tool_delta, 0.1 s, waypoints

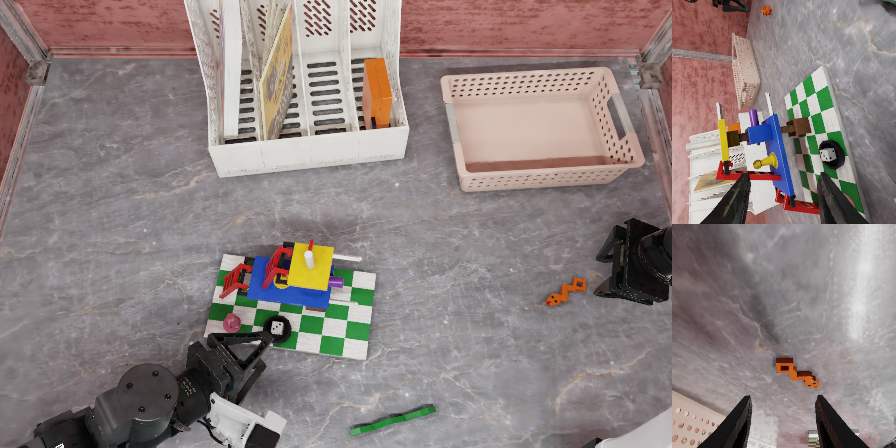R 389 788 279, -26 96 8, -26 1 -97, 49. L -104 721 151, 69 46 57, -25 88 -41, 51. Camera 847, -1 91 42, 100 1 0

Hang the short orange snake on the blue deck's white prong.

R502500531500500501501 L501501500499500501502
